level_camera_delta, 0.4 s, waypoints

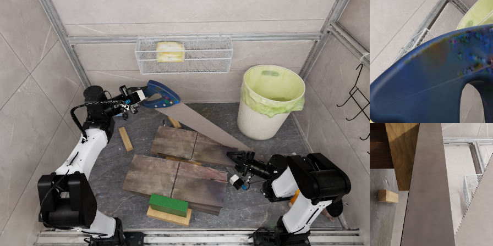R 171 727 427, -88 0 48, 1 -100 1, 19. L -141 480 554, 84 -5 54, 38 75 -54, 27. Camera 876, -1 77 64, 100 2 0

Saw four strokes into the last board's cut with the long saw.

R500500500500500500481 L513514493498503502473
